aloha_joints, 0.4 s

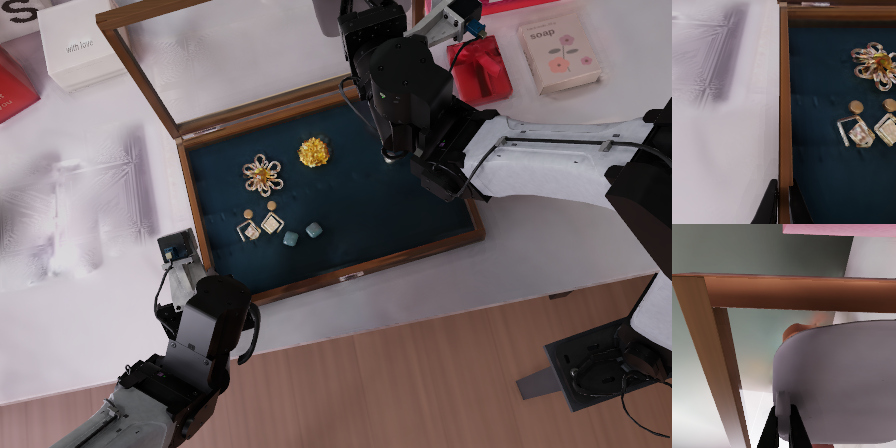R joints 35 100 52 46 36 90, 456 -114 227, 100 -2 -3, -3 -2 -100, 9. L joints -46 78 19 9 -30 -32, 259 165 25, 75 -5 -66, -6 -100 1, 9. Camera 3 -1 855, 31 -1 -95, -32 -94 -9
[-0.795, 1.366, 0.325, 0.164, -0.520, -0.560, 0.10, 0.606, 1.752, 0.913, 0.805, 0.630, 1.566, 0.09]

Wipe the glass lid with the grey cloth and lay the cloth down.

[-0.799, 1.367, 0.325, 0.151, -0.525, -0.561, 0.00, 0.598, 1.895, 0.802, 1.093, 0.645, 1.571, 0.00]
